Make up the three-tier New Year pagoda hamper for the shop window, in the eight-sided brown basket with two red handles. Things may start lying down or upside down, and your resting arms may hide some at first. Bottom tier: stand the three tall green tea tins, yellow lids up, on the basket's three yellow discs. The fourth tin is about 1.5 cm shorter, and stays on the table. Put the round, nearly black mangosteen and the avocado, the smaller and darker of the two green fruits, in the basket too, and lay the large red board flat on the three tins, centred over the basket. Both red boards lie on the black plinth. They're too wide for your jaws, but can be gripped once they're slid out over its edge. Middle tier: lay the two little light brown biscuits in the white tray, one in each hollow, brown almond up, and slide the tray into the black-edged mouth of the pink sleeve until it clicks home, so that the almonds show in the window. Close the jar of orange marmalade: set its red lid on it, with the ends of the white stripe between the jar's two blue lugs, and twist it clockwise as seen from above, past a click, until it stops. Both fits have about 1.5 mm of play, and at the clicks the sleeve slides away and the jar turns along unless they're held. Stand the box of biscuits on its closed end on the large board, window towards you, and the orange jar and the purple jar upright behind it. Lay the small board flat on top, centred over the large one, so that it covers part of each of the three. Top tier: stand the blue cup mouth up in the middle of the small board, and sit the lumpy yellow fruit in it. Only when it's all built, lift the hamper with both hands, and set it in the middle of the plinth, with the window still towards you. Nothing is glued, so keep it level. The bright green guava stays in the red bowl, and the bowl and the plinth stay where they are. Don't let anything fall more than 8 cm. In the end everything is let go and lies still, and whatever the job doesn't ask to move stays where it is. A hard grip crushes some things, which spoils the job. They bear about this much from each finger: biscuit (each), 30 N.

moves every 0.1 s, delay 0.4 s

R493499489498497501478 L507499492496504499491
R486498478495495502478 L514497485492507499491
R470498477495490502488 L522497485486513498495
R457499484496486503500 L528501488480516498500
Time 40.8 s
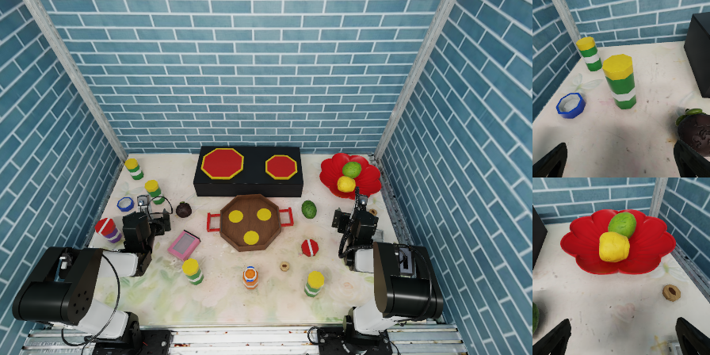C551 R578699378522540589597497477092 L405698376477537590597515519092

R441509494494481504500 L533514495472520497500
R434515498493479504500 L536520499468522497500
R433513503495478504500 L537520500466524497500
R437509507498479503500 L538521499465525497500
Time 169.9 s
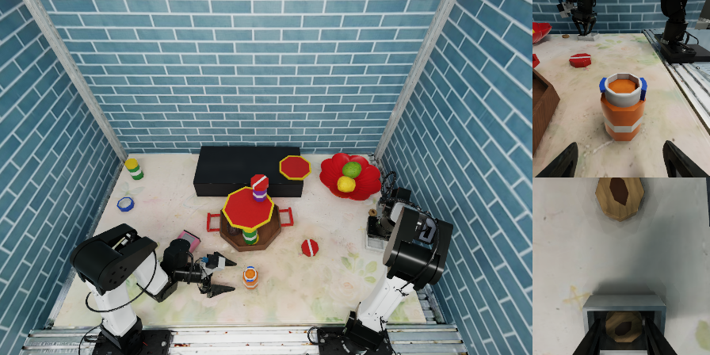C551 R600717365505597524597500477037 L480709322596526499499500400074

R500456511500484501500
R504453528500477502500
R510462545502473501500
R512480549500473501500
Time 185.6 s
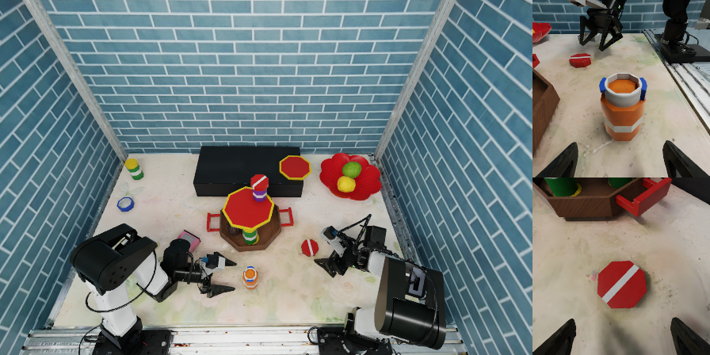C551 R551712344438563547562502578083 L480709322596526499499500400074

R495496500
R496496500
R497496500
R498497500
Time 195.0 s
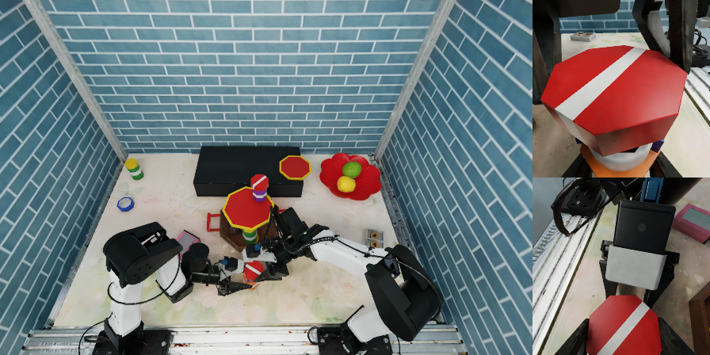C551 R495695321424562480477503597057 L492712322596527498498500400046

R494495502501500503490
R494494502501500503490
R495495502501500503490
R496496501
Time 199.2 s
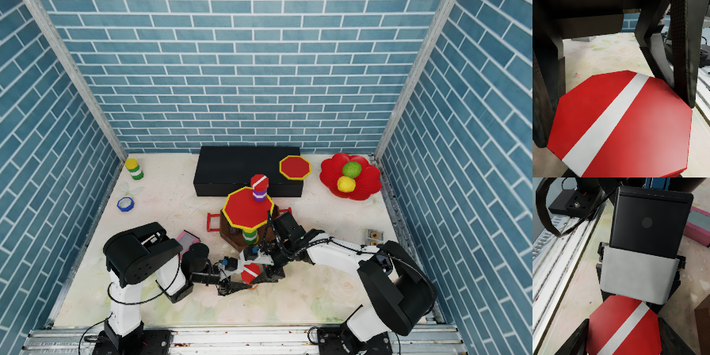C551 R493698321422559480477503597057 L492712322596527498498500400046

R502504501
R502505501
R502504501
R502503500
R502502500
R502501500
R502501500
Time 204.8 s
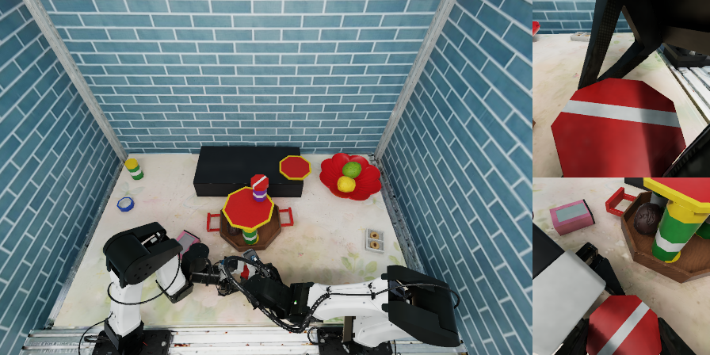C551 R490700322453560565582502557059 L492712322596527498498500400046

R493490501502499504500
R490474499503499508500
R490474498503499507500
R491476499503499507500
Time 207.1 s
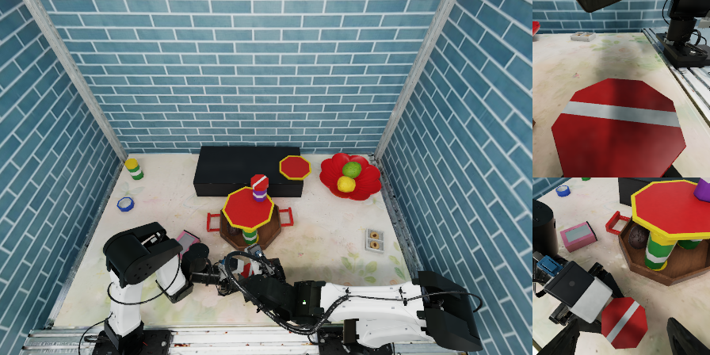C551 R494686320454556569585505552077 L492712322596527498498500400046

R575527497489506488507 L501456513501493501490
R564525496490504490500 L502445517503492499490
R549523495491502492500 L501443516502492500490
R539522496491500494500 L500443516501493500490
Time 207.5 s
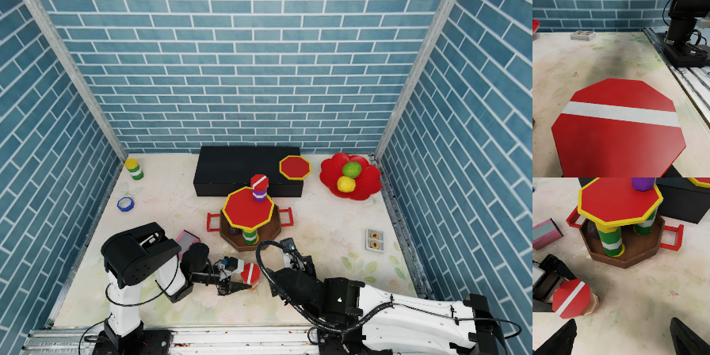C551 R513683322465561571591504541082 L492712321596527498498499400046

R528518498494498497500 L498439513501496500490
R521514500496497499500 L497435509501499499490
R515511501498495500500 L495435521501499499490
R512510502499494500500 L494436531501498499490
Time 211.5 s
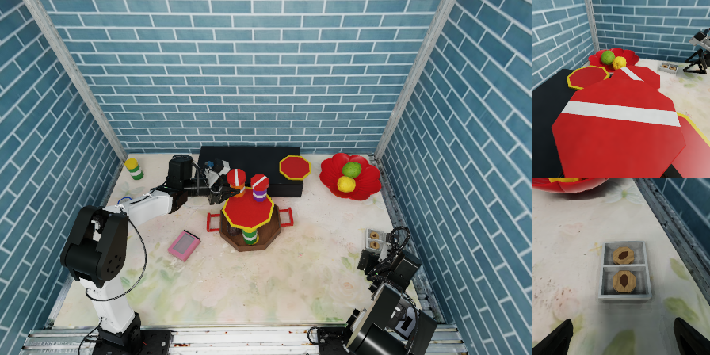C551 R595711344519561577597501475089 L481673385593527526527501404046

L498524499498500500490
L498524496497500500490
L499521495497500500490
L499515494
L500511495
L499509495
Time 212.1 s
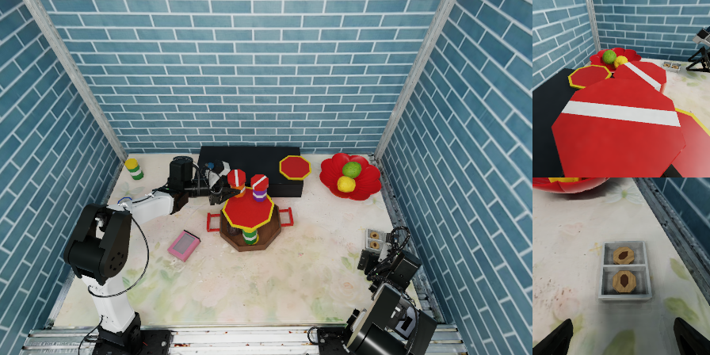C551 R595711344519561577597501475089 L480675386593526527527502404046

L500509495
L500510495
L499510495
L500509495
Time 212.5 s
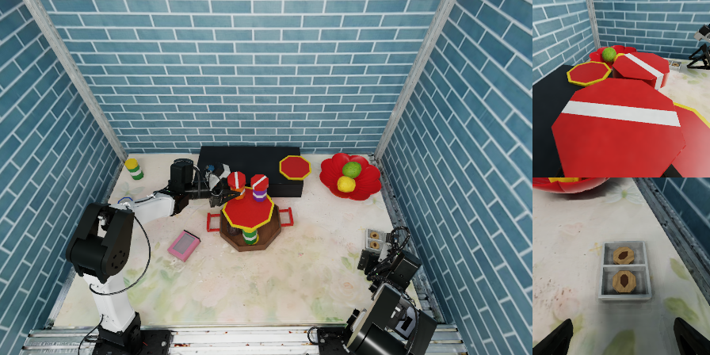C551 R595711344519561577597501475089 L480678386593526527527502404046

L500506497
L500502498
hold
hold
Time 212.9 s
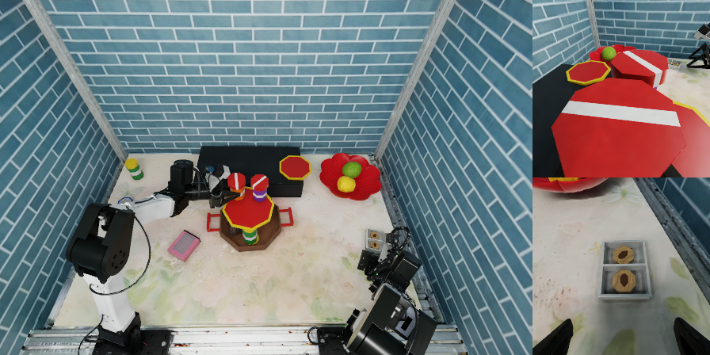C551 R595711344519561577597502475089 L480679385593527527527502404046

hold
L500500499500500500528
L500500500500500500528
L500500500499500500519
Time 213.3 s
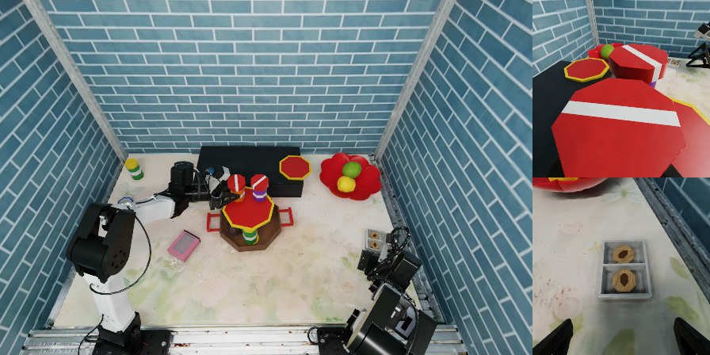C551 R595711344519561577597502475089 L480680385593527526527500404046

L500503499
L499504500
L499504500
L488497493499500502500
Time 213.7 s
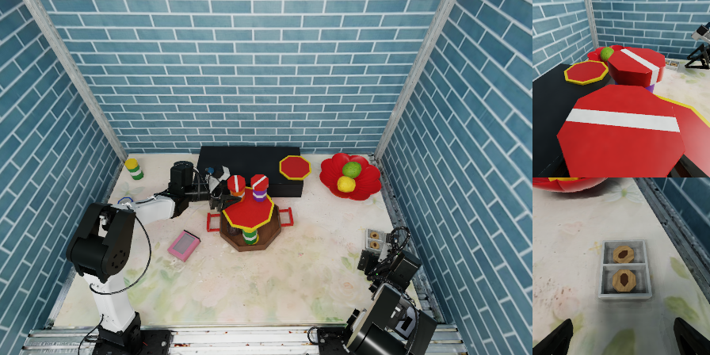C551 R595711344519561577597502475089 L480680384593526526527501404072

L477490486500501504500
L460489486499496507500
L449487487499491509500
L441498477496484512500
L437514467491478516500
L437529454487474518519
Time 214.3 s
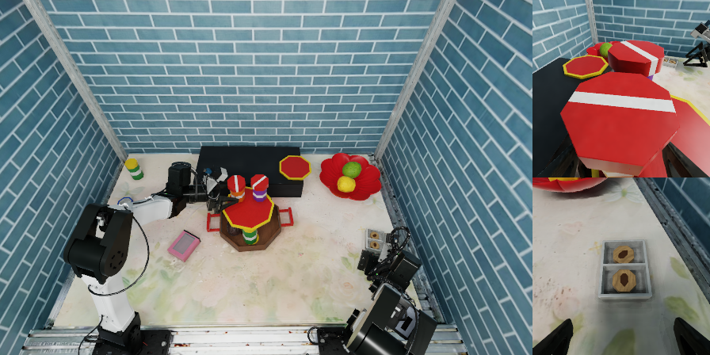C551 R595711344519561577597502475089 L478681383593528526527499404073

L439534450486472518519
L441539447486472518510
L442542446486472519500
L443544445486472518500
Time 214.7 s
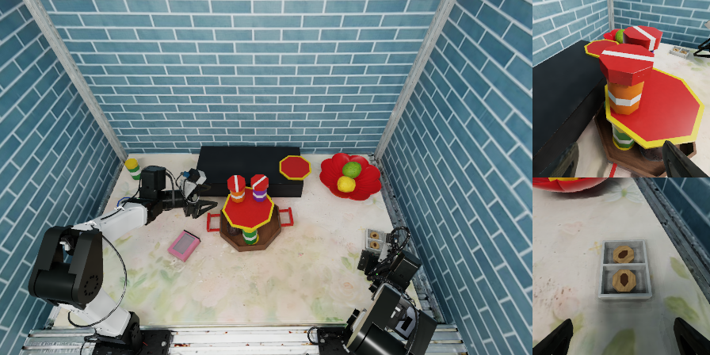C551 R595711344519561577597502475089 L458678375584539539543497410077

L444545444486472518500
L446544447486473517500
L449543451487474516500
L464537471492479512500
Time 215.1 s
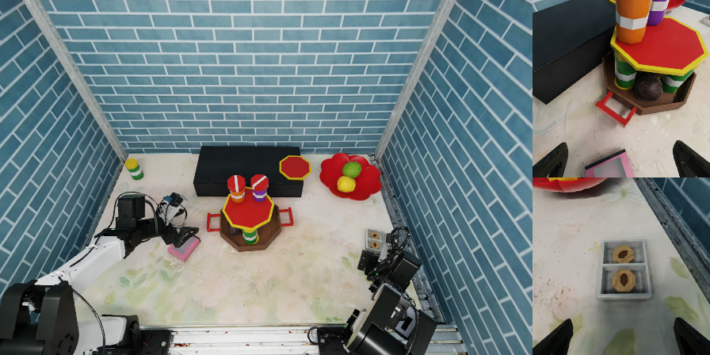C551 R595711344519561577597502475089 L442688357564556553566496425091

L478533488496484508500
L494527499496492503500
L504521504497497500500
L506510506
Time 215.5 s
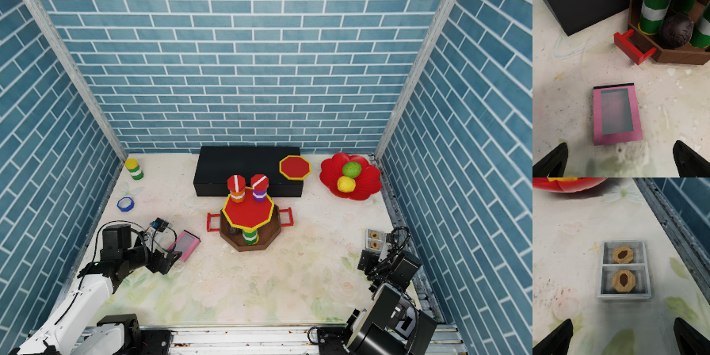C551 R595711344519561577597501475089 L428699341540569560583500445091

L503503506
L499498506504499501500
L498498505503499501500
L498499502
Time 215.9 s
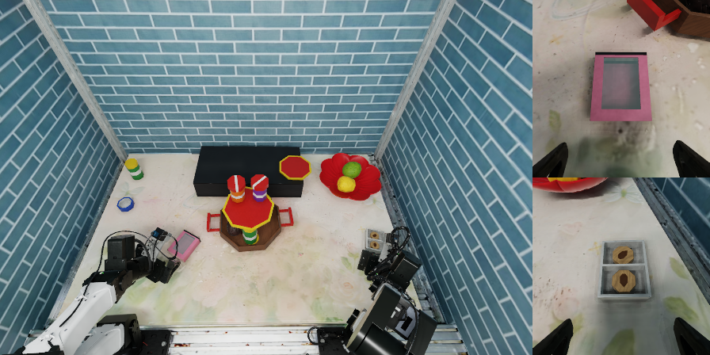C551 R595711344519561577597501475089 L426709338534575557587497451091

L498500501
hold
hold
hold
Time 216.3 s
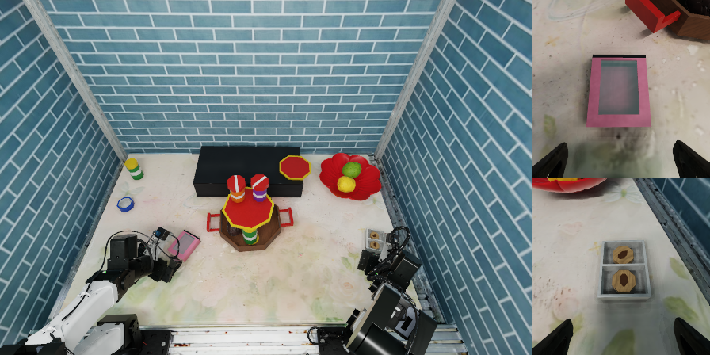C551 R595711344519561577597501475089 L427709339535574558587497451091

hold
hold
hold
hold
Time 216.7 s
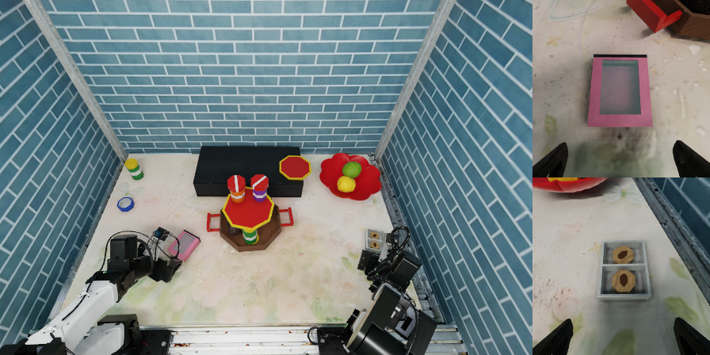C551 R595711344519561577597501475089 L426709339534574559588498452091

R509492517504501496500 L504500513505500500500
R518484533509501492500 L507500527509500500500
R518492536508501493500 L509509527507500500500
R512501532507500496500 L509515523504500500500
R505508520504500498500 L507515516502499500500
R500513513501500500500 L506511515502499500500
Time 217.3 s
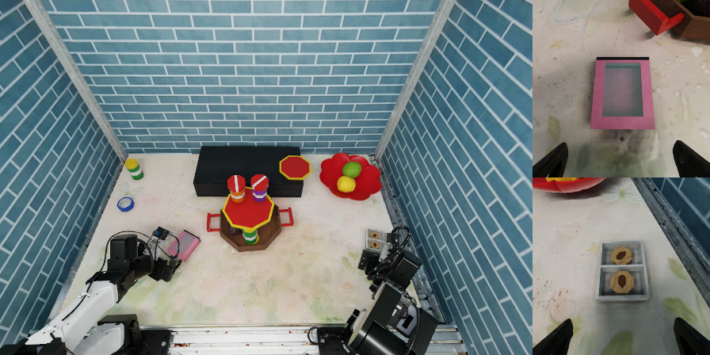C551 R596711345520561577597501474089 L427709341534572560588500452091

R497510507501500500500 L504508510501499500500
R496508504500500501500 L503508505499499500500
R497503503 L502504503
R496500502 L502503501
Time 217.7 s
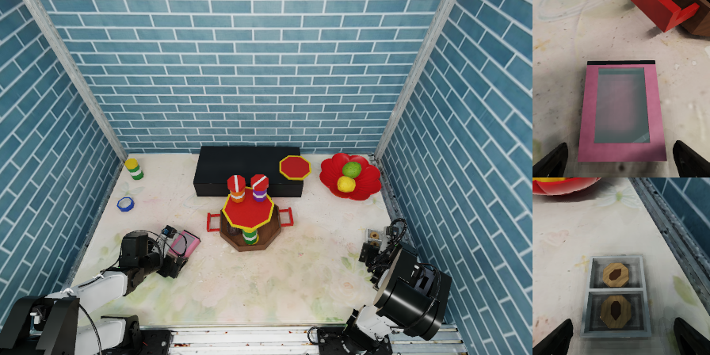C551 R599715352521560577597500474089 L429715344534573559587500451091

R496499502 L501502501
R496499502 L502502500
R496499502 L502503499
R496499502 L501503499
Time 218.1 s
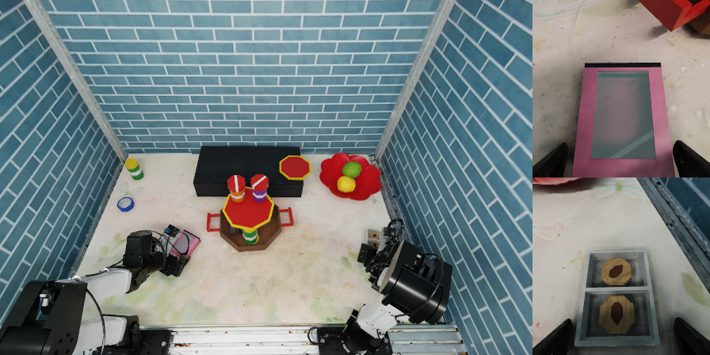C551 R599719353520562576596501474089 L430718346533573560588500452091

R497500501501499500461 L501502499499500500466
R499500500501500500460 L500502500499500500466
R499501499500500500479 L500501500499500500482
R498502498500500500488 L500500500500501500488
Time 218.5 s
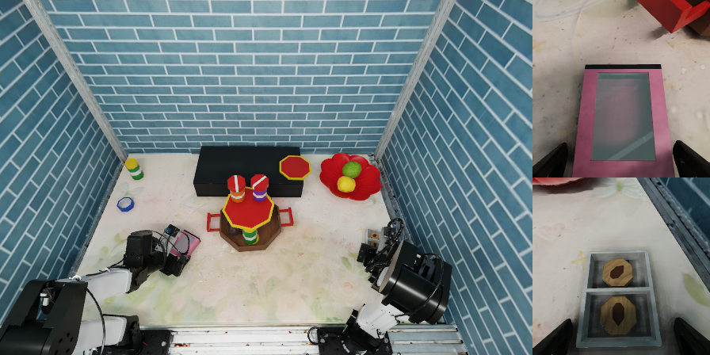C551 R598719353520562576597501474089 L430718347533573560588500452091

R498502499500500500488 L500501499499501500488
R498502498500500500488 L500501499499501500488
R500493500499500501490 L500492500
R501486501 L501482500
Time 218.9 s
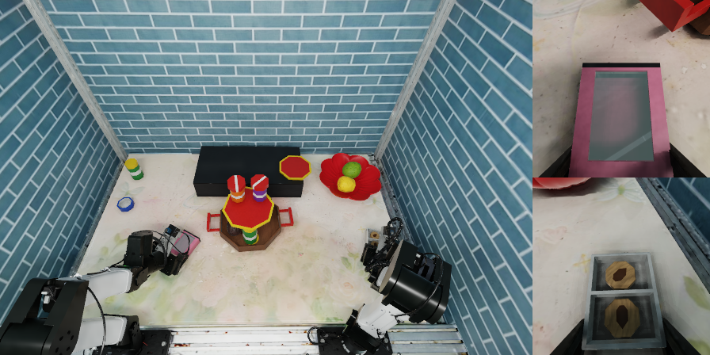C551 R598718354520561577597501474062 L430718347533573560588500452070

R500483500 L501481499
R501484500 L501480500
R500490499 L501485502
R499494498498500501490 L501487503
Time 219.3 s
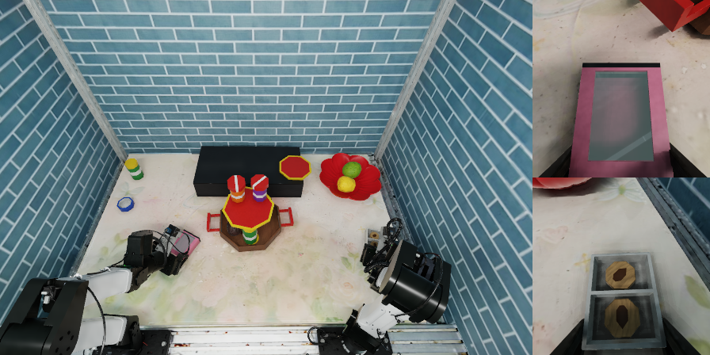C551 R598718353520561577597501474062 L430718346533574559588499452070

R501495500 L501487506503501500490
R502494502 L501486508505500499490
R503494503 L501485510505500499490
R503493504 L501485510506501499490
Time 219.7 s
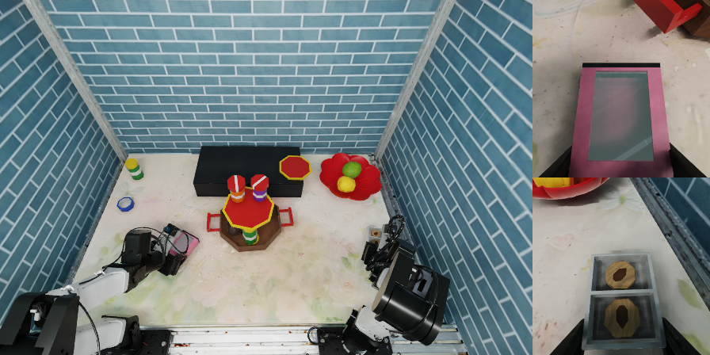C551 R597714353520561577597501474062 L430715345533576557588498452070

R503493504 L501486510505501499490
R503493504 L502487509505501499490
R502495503 L502491506504501500490
R501498501 L502496502
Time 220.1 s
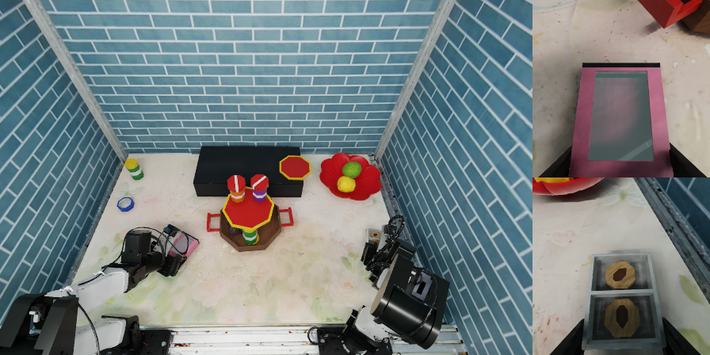C551 R597714352519562576597502474062 L430715344533576556588497452070

hold
hold
hold
hold
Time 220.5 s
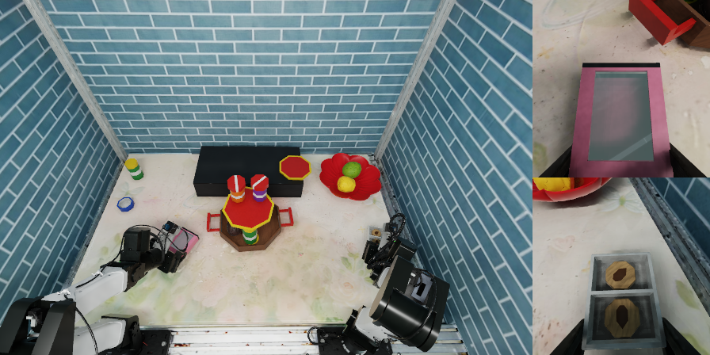C551 R598713353520562576597501474062 L430712346533574559588499452070

R493489500500494501490 L506486496501506498490
R485478499500488502490 L511473492501512496490
R465480492500477503490 L520462488508520494490
R446492483498469504490 L527461484513526493490
R430508473496462505490 L539470476517530493490
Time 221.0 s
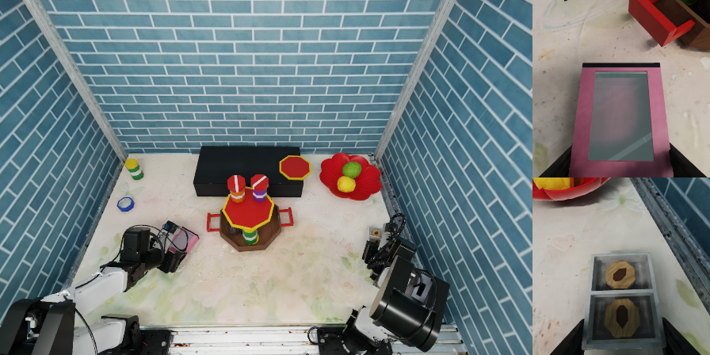C551 R597713353520562576596501474062 L430712346533574559588499452070

R421514467495458506490 L551474473520532492490
R419513467496456505490 L562485468517535492490
R420509469498455504490 L569492465513538493490
R421508471499456504490 L570504463506539497490
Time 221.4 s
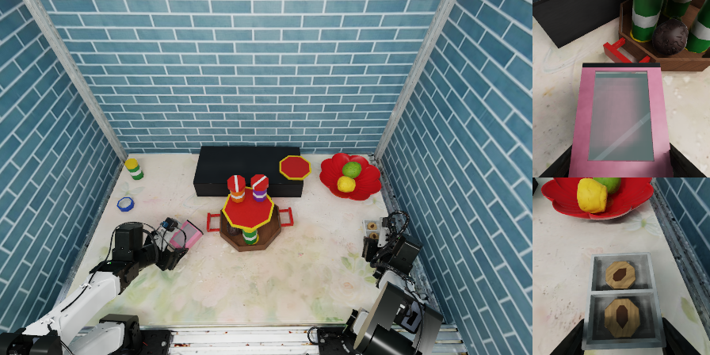C551 R591702353507558581600498493062 L436699345548563561577504436070

R423507470499457504490 L569514461502540501490
R424511469497458505490 L554532463495537506490
R426514467495459505490 L540540470493533508490
R428512471496460504490 L523539487494525508490
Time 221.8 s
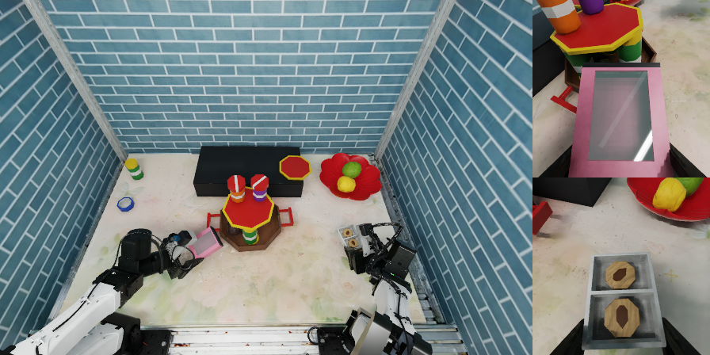C551 R572702345477558578595496532062 L454693336572549548549512414070

R431508476499461502490 L513538497496519508490
R433505479501462502490 L506532501497510506490
R434502482503462503490 L501528500496504505490
R434501482504462504490 L499517497497501502490
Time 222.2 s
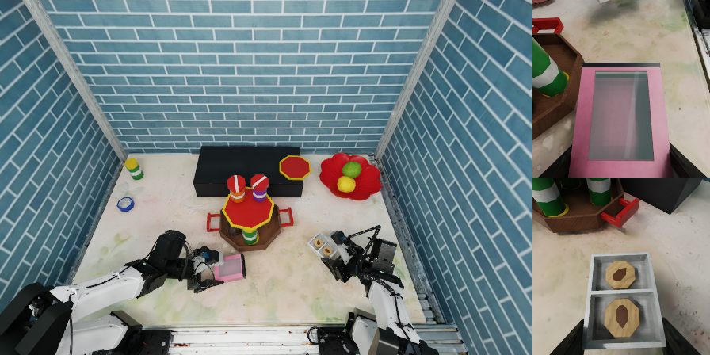C551 R554703339450559564576495564062 L469703325580557516515506401070

R434501481503462505490 L499510497
R446506485501470504490 L499505497
R459511491499478502490 L498506496
R474513492497487502490 L498507495497500502490
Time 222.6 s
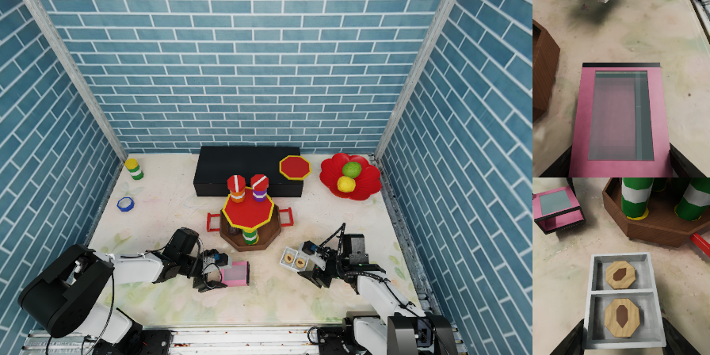C551 R530707331428561532538497593062 L472715326576565502502501400070

R482514489495492501490 L497507494497500502490
R490509490495496501490 L497507494497500502490
R495506492496498501490 L497506494497500502490
R498504494496500501490 L498506495497500501490
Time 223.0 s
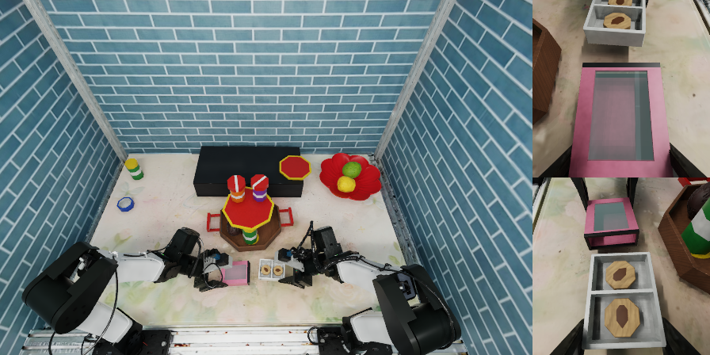C551 R516710327422561509509497600062 L472715326577564503502503400070

R499504494496500501490 L498505495
R500505493495500501490 L498504496
R500506492495500500490 L499501497
R501505492495499500490
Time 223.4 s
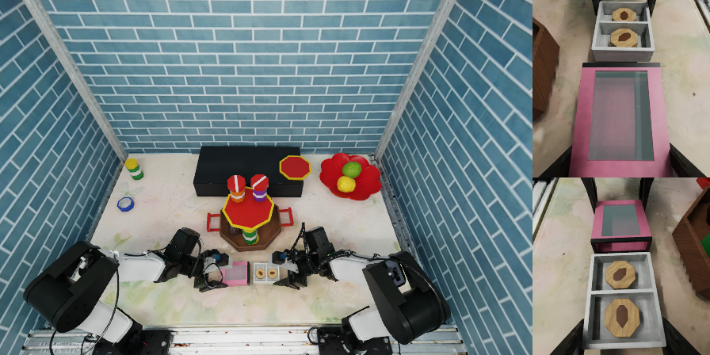C551 R512712326421561504503497600062 L472716326576564503502502400070

R500504493496499500490
R501503494497499501490
R501502494
R500501495
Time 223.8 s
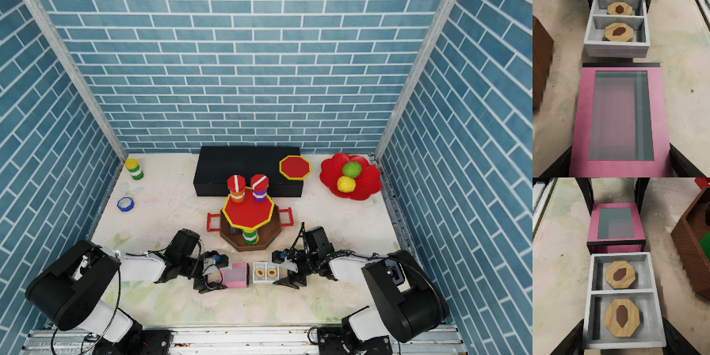C551 R511712326421561504503498600062 L471717325576565502502500400070

R500500497
hold
hold
hold
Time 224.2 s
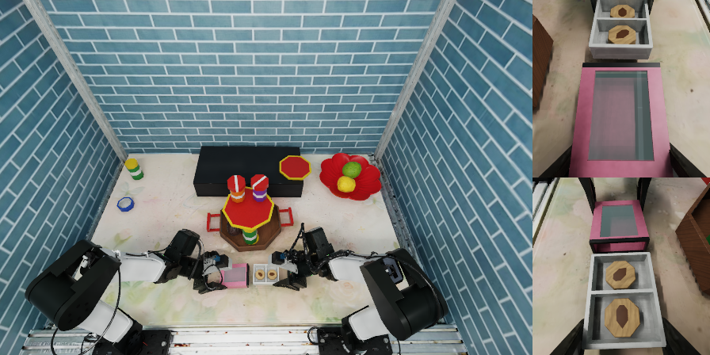C551 R512713325421561502503500600062 L471717325576565502502500400070

hold
hold
R499501501
R496502501
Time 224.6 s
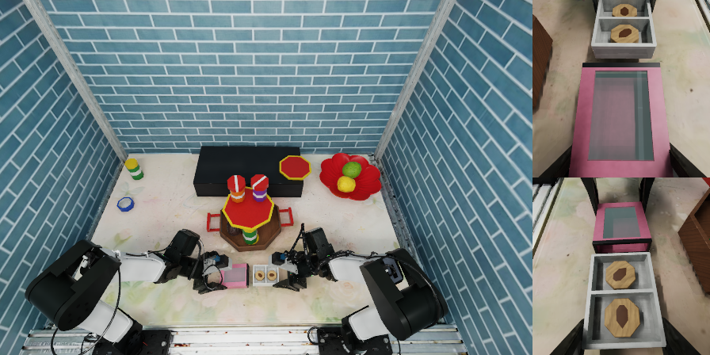C551 R511713325420560501502501600062 L471717325576565501502500400070

R495502503
R493501504
R493501505502499500490
R492500507
R494499508
R494496509503500500490
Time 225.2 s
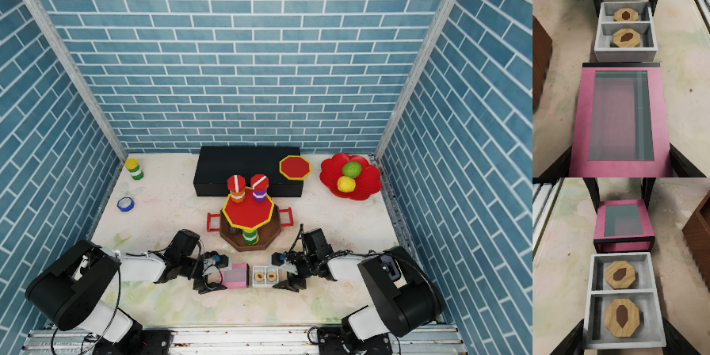C551 R511714324421561500502503600062 L471717325576565501502500400070

R495495510504501500490
R495495510504501500490
R496495510504501500490
R496495510504501500490
